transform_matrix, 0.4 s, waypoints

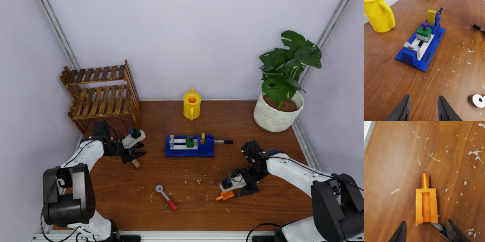R 192 -158 53, -14 45 -88, 95 32 1, 51. L 341 222 129, 32 -76 -56, -92 -39 1, 37. Camera -108 43 882, 63 1 -78, 0 -100 -1
right matrix: -0.287 0.947 -0.141 0.192 0.835 0.320 0.448 -0.158 0.469 0.011 -0.883 0.053; gripper: 0.051
left matrix: 0.223 -0.921 0.321 0.341 -0.513 -0.391 -0.765 0.222 0.829 0.006 -0.559 0.129; gripper: 0.037

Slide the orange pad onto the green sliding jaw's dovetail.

right matrix: -0.291 0.945 -0.150 0.190 0.835 0.328 0.441 -0.146 0.466 0.003 -0.885 0.019
left matrix: 0.225 -0.920 0.321 0.341 -0.513 -0.392 -0.764 0.222 0.828 0.007 -0.560 0.129; gripper: 0.036
